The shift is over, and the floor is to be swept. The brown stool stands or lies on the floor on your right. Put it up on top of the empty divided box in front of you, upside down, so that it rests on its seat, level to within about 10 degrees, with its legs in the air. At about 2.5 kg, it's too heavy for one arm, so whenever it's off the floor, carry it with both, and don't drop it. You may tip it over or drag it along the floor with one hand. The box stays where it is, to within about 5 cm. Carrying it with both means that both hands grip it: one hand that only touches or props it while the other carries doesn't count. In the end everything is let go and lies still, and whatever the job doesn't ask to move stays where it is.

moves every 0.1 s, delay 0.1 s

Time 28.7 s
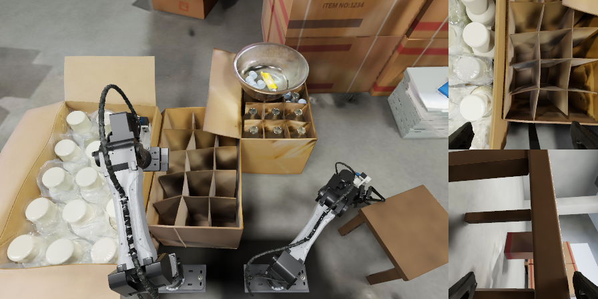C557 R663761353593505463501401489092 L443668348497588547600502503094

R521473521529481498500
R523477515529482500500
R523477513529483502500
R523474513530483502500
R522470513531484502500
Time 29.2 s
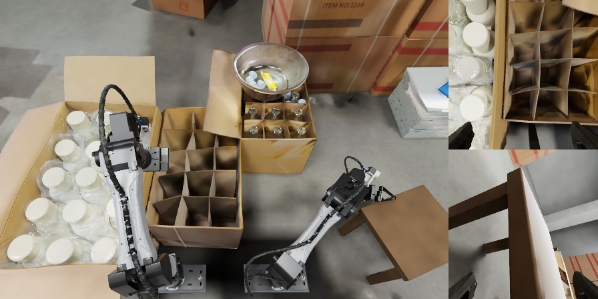C557 R671755355597513481504409459092 L443668348497588547600502503094

R521468512531484502500
R520468509531485503500
R520468505531486504500
R519466503532487504500
R517464503532487504500
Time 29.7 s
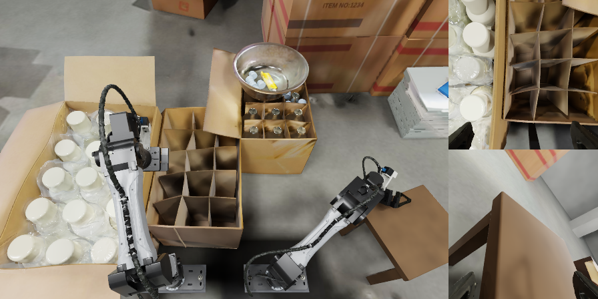C557 R680747353598520497513427433092 L443668348497588547600502503094

R516462501532487504500
R515461499532487504500
R515458494532488504500
R515456493532488503500
R512456492532487503500
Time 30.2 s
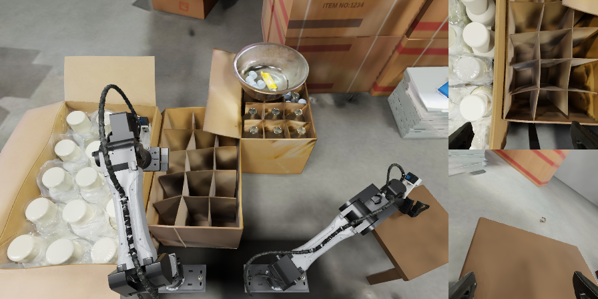C557 R689738346597522512521454414093 L443668348497588547600502503094

R511455492532487503500
R509455490532487503500
R508453488532487503500
R506452486532486503500
R505452483531486503500
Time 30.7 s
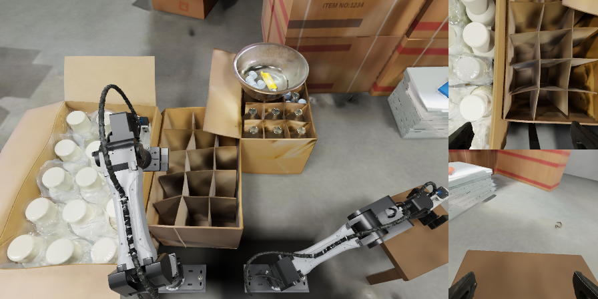C557 R697726336595518525528486405093 L443668348497588547600502503094

R503453481531485503500
R502453479531485502500
R499455479530484502500
R498455480530484502500
R495457491524485500500
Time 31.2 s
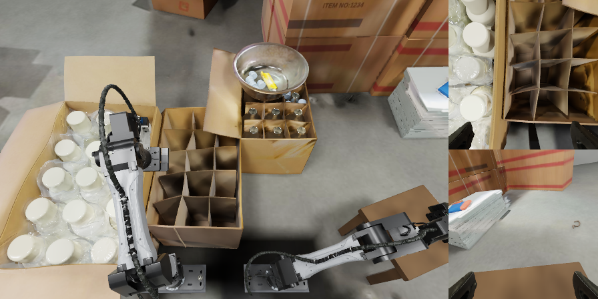C557 R702717320592512537534520408093 L443668348497588547600502503094

R494456490523485499500
R493455486524484499500
R493456492520486498500
R493460483521486499500
R492464480522484500500
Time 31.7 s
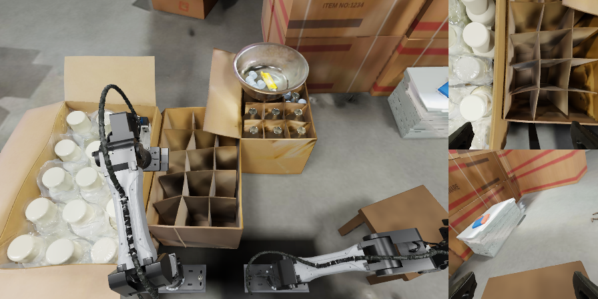C557 R703713308588507546539544419093 L443668348497588547600502503094

R492467490518485499500
R491478485518485502500
R488492483519483506500
R488498492515484506500
R487511488515484509500
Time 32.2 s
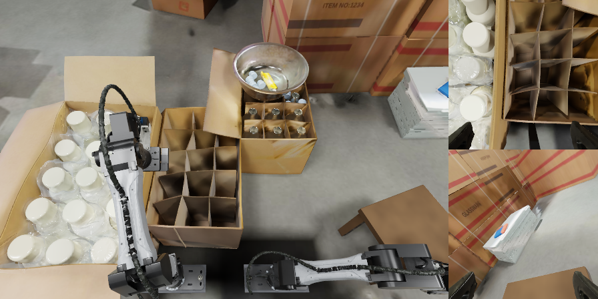C557 R703706296584497555545561435093 L443668348497588547600502503094

R485518486516483511500
R487515493514485509500
R485519490514485511500
R483521491514484511500
R484516495513485510500
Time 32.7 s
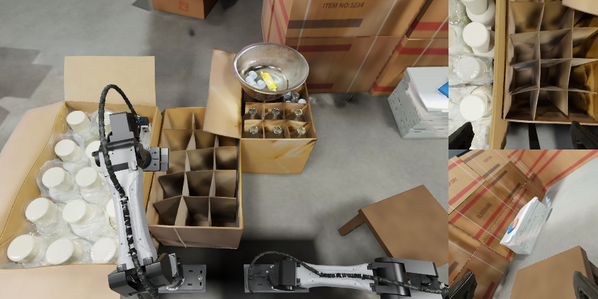C557 R700714286578497563542576451093 L443668348497588547600502503094

R482522493513486511500
R479526493513485513500
R481524496511486511500
R479528496511486513500
R477529496512486514500
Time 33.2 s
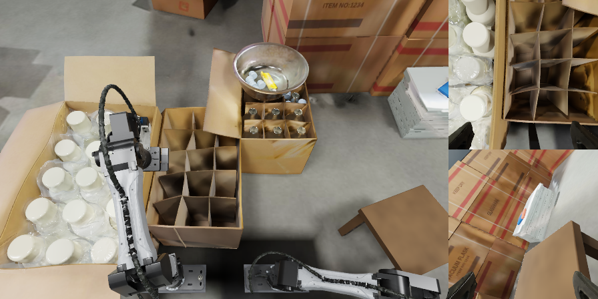C557 R695725279572498570534588467093 L443668348497588547600502503094

R478526498511486513500
R477530498511486513500
R475532499511486514500
R476530501510487514500
R474531501510487514500
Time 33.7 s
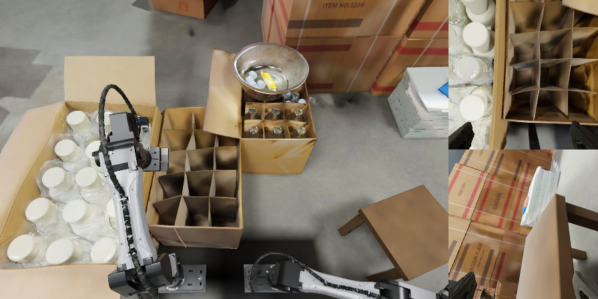C557 R688739274565499576522596482093 L443668348497588547600502503094

R475528502509488513500
R476525503509488512500
R478522504508489511500
R481517505506490509500
R483512506505491508500
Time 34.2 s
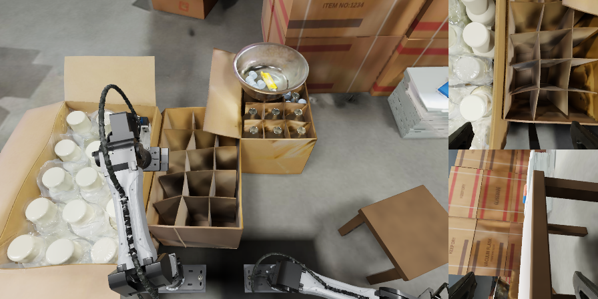C557 R681750272559500581508599494093 L443668348497588547600502503094

R487506506503492506500
R488507505503493505500
R488509505503494506500
R488511505504494506500
R487512505504494506500
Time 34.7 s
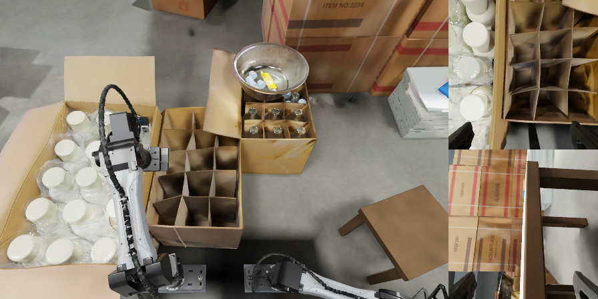C557 R679752272556501583504600497093 L443668348497588547600502503094

R487512505504494506500
R488510505503494506500
R490505505502494504500
R492503505502494504500
R493502505502495504500
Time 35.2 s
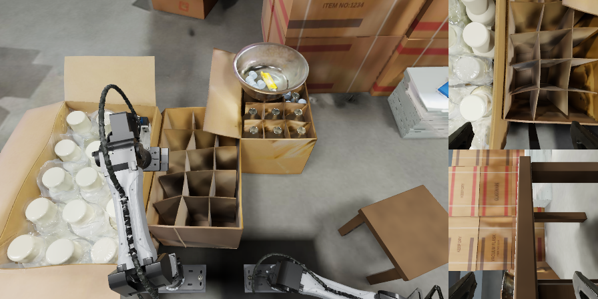C557 R677756272555501584500600499093 L443668348497588547600502503094

R493502505502495503500
R494502505502495503500
R494502505502495503500
R494502505501496503500
R493502505501496503500
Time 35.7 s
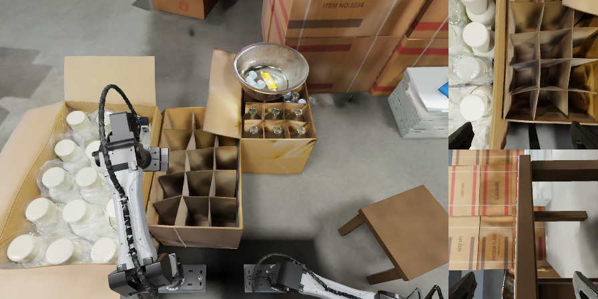C557 R677756272554500584500600500093 L443668348497588547600502503094

R493502505501496503500
R493502505501496503500
R493502505501496503500
R493502505501496503500
R493502505501496503500
R494502505501496503500
R495501504501496502500
R497499503501497501500
R498498502
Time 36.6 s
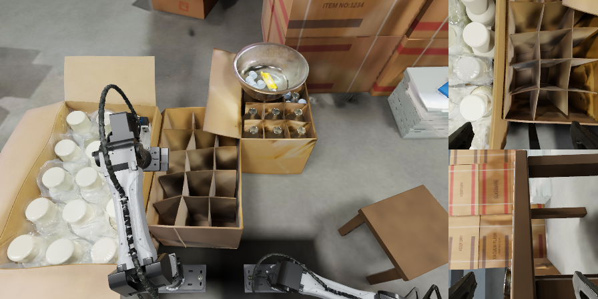C557 R675757273553501585498600500093 L443668348497588547600502503094

R498498502
R498498502
R499498502
R499498502
R499498502
R499498502
R499498502
R499498502
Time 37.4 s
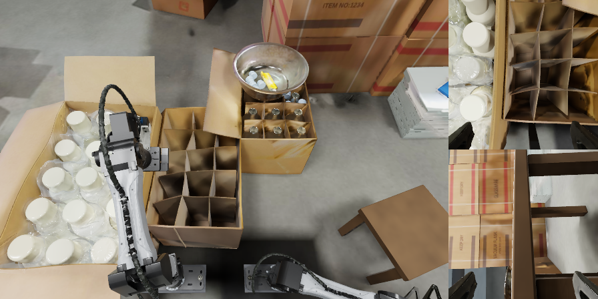C557 R675756273552501585497600501093 L443668348497588547600502503094

hold
hold
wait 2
R507500513
R513500525499498500500
R519500535500498500477
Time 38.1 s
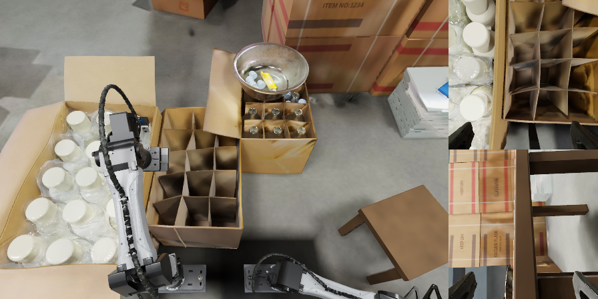C557 R675756273551501586497600501093 L443668348497588547600502503094

R523503543500498501477
R523505540500501501487
R520508533501503503500
R514510517501504504460
R509509506501504503460
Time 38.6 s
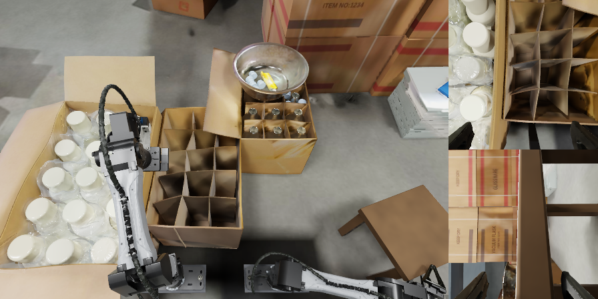C557 R682754289546500589500600500061 L443668348497588547600502503094

R506508500500504503460
R506500499500503500469
R506501499500503501471
R506501499500503502471
R506501499500503502471
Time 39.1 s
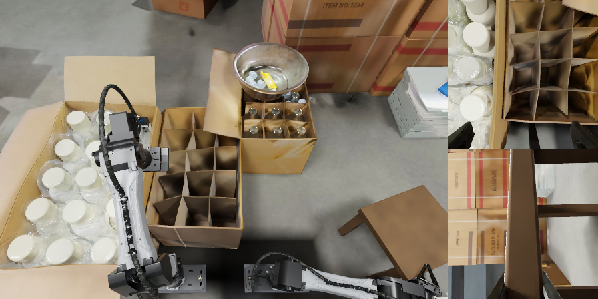C557 R682756290547501588499600500030 L443668348497588547600502503094

R507488499499503496490
R509476499498502491490
R510464499497501487490
R511452499495500482490
R511452499496500482490
R511453499496500482490
R512453499496501482490
R512453498496501482490
R512453498496501482490
R511453499496501482490
R512453499496501482490
R511453498496501482490
R511453499496501482490
R511453499496500482490
R511453499496500482490
R511453499496500482490
R512453498496501482490
R512453498496501482490
R511454498496501482490
R511454499496501482490
R511454498496501482490
R511454499496500482490
R511454499496500482490
R511454499496500482490
R511454499496501482490
R511454499496501482490
R511454499496500483490
R511454499496500483490
R511454499496500483490
R511454499496500482490
R511454499496500482490
R510455499496500483490
R510455499496500483490
R510455499496500483490
R509452503494500483490
R508449508493500482490
R504447516491500483490
R501445523490500484490
R496447532488501486490
R494450538486501488490
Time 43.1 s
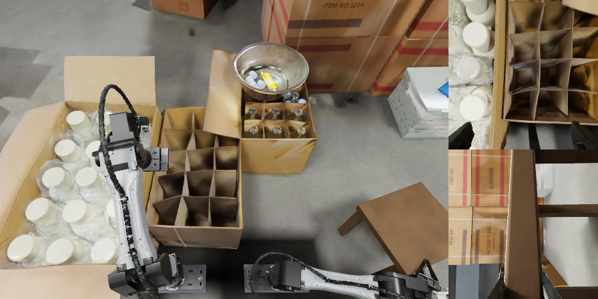C557 R680753294547504588501600494030 L443668348497588547600502503094

R496456532488500489490
R495460534488500490490
R492464536488500490490
R490466537488501491490
R491466539486501491490
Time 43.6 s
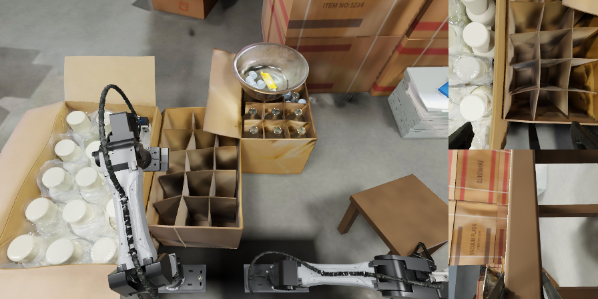C557 R676744307549516586507597478030 L443668348497588547600502503094

R492466540486502490490
R493468537487502490490
R493471537487503490490
R494472537486503490490
R495474534487504490490
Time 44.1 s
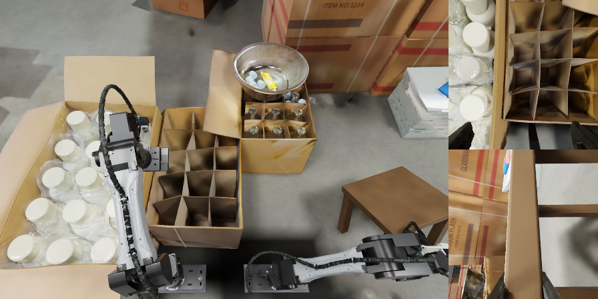C557 R670737322550528582513591461030 L443668348497588547600502503094

R496476534487505490490
R497478533487506489490
R499479529488506490490
R500481529487507489490
R500482530487508489490
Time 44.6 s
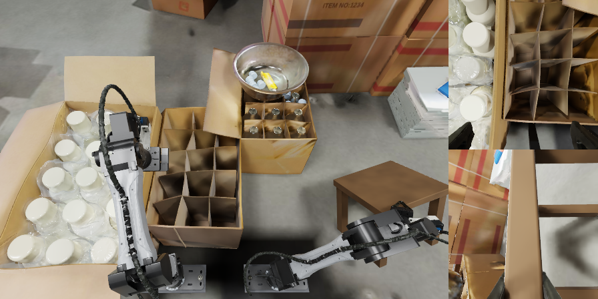C557 R664733340552540576519581444030 L443668348497588547600502503094

R502483525488508489490
R503485525488508489490
R504487526487508489490
R505488524488508489490
R505490526487508488490
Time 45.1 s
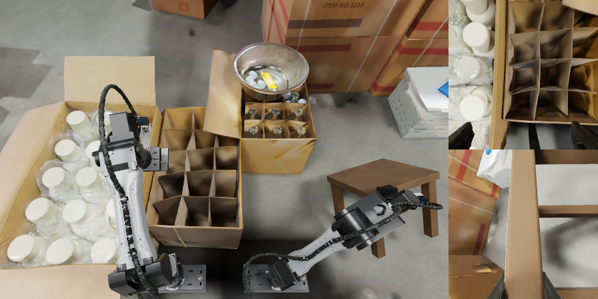C557 R659732356556550566522568430030 L443668348497588547600502503094

R507492526486508488490
R509492524487508488490
R513493526488510488490
R519492525491514488490
R525488518496517489490
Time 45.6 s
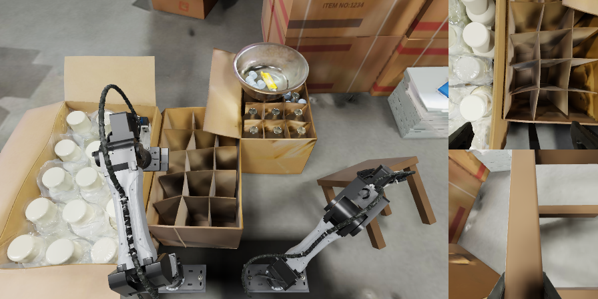C557 R649737372556560557533547418030 L443668348497588547600502503094

R528488518497520489490
R530488519498521488490
R533485510501521489490
R533485509501522487490
R534485510501522487490
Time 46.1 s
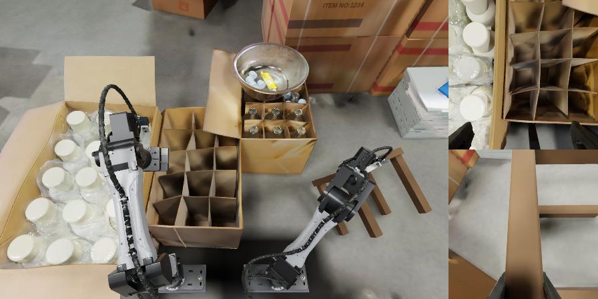C557 R644744386559565547536531412030 L443668348497588547600502503094

R535485514501523486490
R535486514501523485490
R536484511503523484490
R538482508504523484490
R539480505505522484490
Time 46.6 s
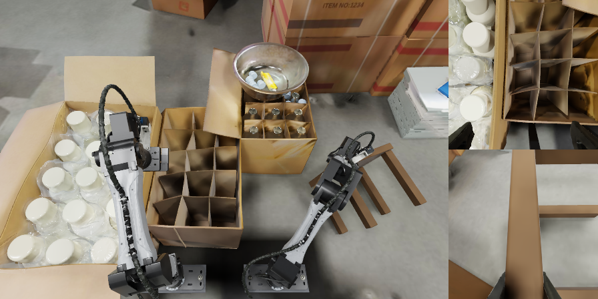C557 R640751397563568537537516408030 L443668348497588547600502503094

R540479503506521485490
R540479501507521485490
R541479501507520485490
R541481501507520484490
R540482501507520484490
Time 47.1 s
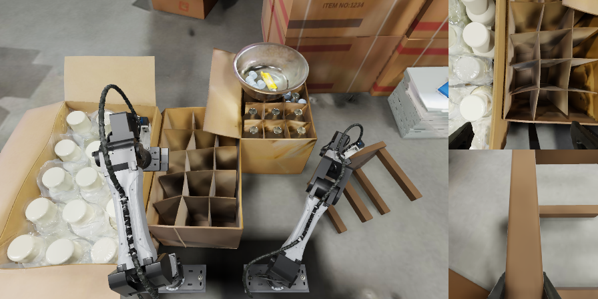C557 R638757404566569531536507407030 L443668348497588547600502503094

R541481499507519484490
R542480498508519484490
R537476500508515485490
R532474502508511486490
R528474504508508486490
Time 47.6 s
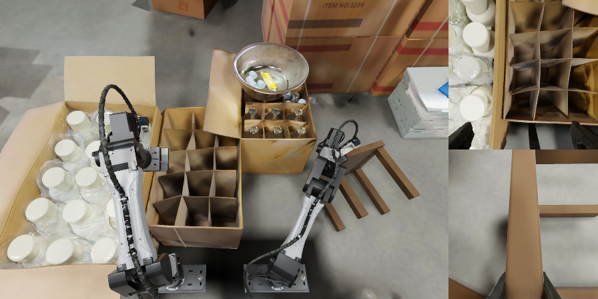C557 R638760408569568526533504406030 L443668348497588547600502503094

R526473507508507486490
R524473509508506487490
R522472511508505487490
R521472513508504487490
R519471515509503487490
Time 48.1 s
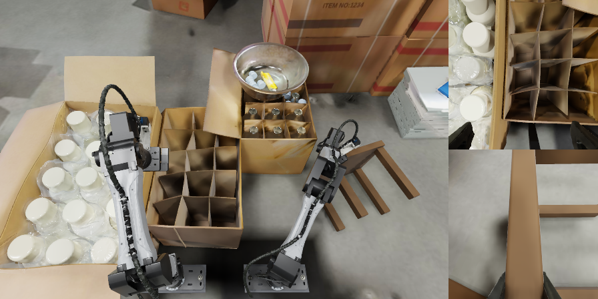C557 R638760408569568526533504406030 L443668348497588547600502503094

R517471517509502487490
R517471518509502487490
R518471517509502487490
R519471516509502487490
R519471516509502487490
R519471516509502487490
R519471516509502487490
R519471516509502487490
R519471515509502487490
R518471514509502487490
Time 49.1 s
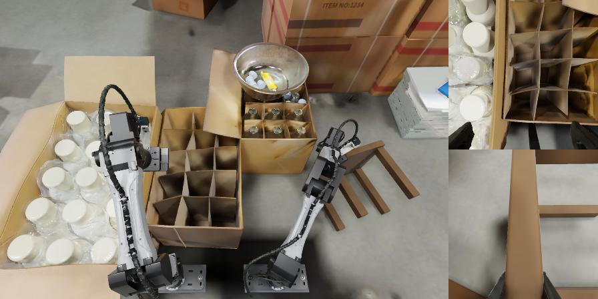C557 R638760409569568526533503405030 L443668348497588547600502503094

R518471514509502487490
R518471514509502487490
R518471514509502488490
R518471514509502488490
R518471514509502487490
R518471514509502488490
R518472514509502488490
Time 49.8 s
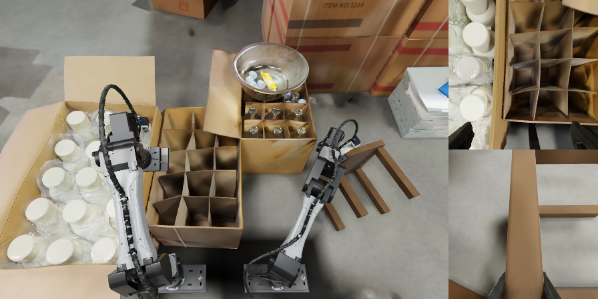C557 R638760409569568526532503405030 L443668348497588547600502503094

R516472512508500488490
R513472510508499488490
R508473506507496488490
R503475502506493488490
R496477497504490490490
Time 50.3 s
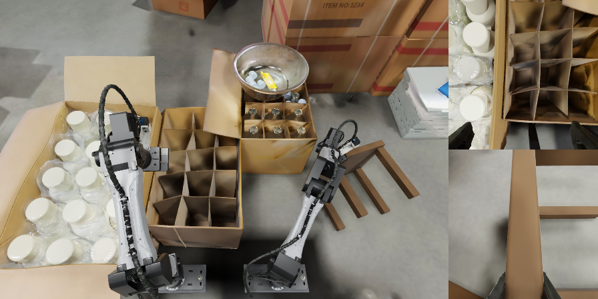C557 R638760409570566527534504406030 L443668348497588547600502503094

R493479493501489492490
R491482488499488493490
R490484484497488494490
R490485480496487494490
R490487477495487494490
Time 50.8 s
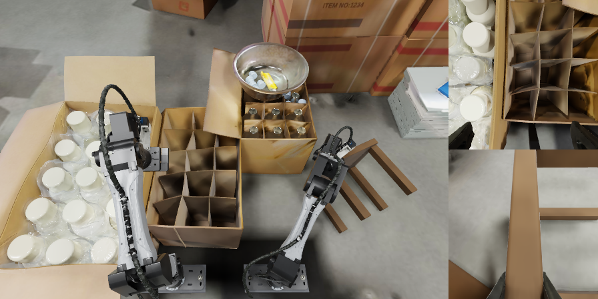C557 R632760405566565537545504411030 L443668348497588547600502503094

R490488476495485495490
R490488475496484495490
R490488474496483495490
R490488475497482495490
R490488475498482495490
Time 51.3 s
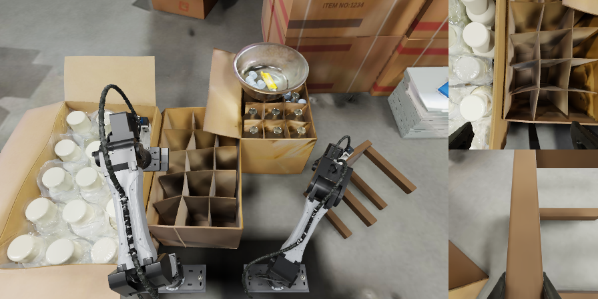C557 R628759396561565545557503418030 L443668348497588547600502503094

R490488476498481495490
R489488476499480495490
R489488477499479495490
R488488478500479495490
R488488478501478495490
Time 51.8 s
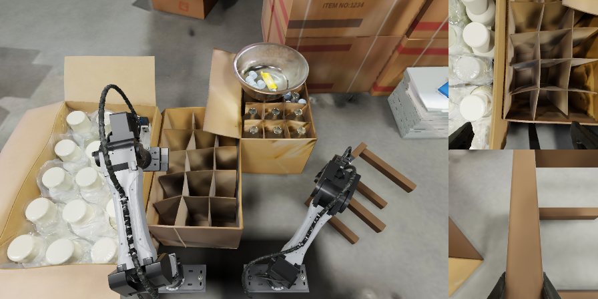C557 R626759386554566553568503427030 L443668348497588547600502503094

R487488479501478494490
R487488479501477494490
R487488479502477494490
R487488479502476494490
R486488479502475495490
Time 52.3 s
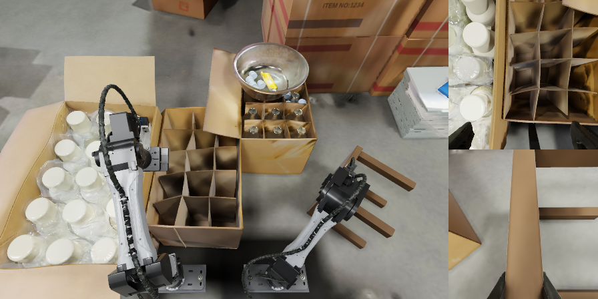C557 R625759376545566560578503438030 L443668348497588547600502503094

R485488479503475495490
R484489479503475495490
R482489479504474495490
R482489479504473496490
R481489478504473496490
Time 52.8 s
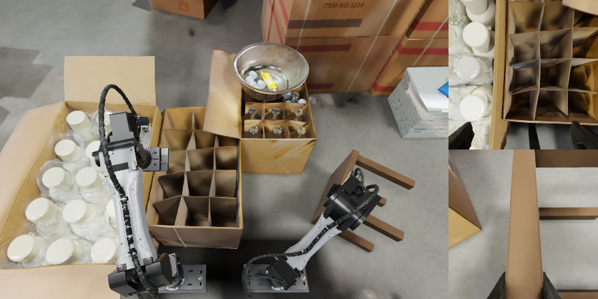C557 R626759367536566566586504450030 L443668348497588547600502503094

R480489478504472497490
R479490477505472497490
R478490477506472498490
R478490477506471499490
R478490478507471500490
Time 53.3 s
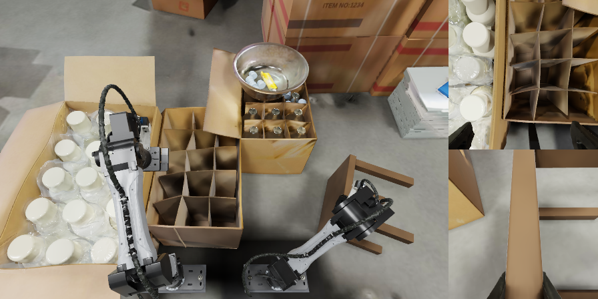C557 R628759356525566571593504464030 L443668348497588547600502503094

R478490478507471500490
R477489480508472501490
R476489483509473502490
R476489485510474503490
R476488488512476504490
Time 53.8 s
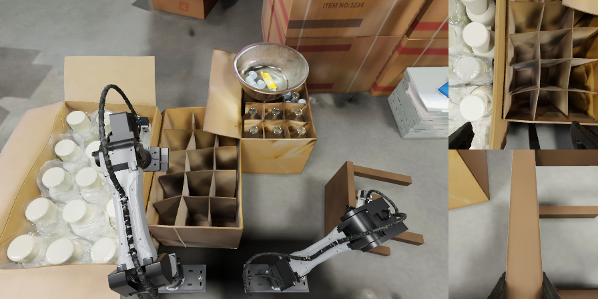C557 R631759345513568573598503480030 L443668348497588547600502503094

R476488491514477504490
R476487493515478505490
R475487496516479505490
R474487498516480506490
R468494499513484509490
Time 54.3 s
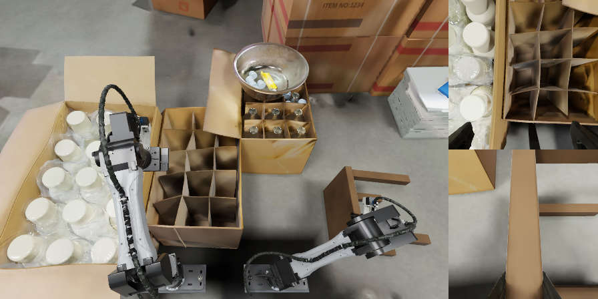C557 R634759338504569572600503491030 L443668348497588547600502503094

R464499500511487510490
R461504501510490512490
R461504501510491512490
R460507500508491513490
R458510499507492514490
R457512497506492515490
R456515496505493516490
R455517495504493517490
R454520494503494517490
R454520494502494518490
R454520494502494518490
R454520494502494518490
R454520494502494518490
R454520494502494518490
R454520494502494517490
R455519494502494517490
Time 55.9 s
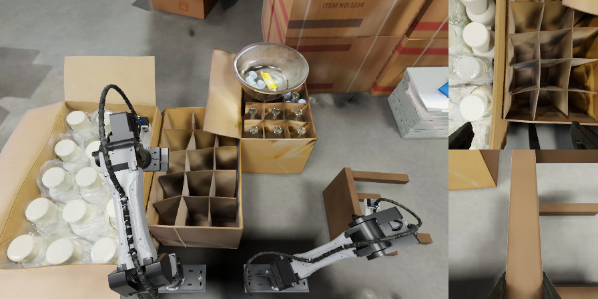C557 R634759337502569572600503494030 L443668348497588547600502503094

R456519494502495517490
R456519494501495517490
R456519495501495517490
R457519495501495517490
R457519495501495517490
R457519495501495517490
R457519495501495517490
R457519495501495517490
R458518495501496517490
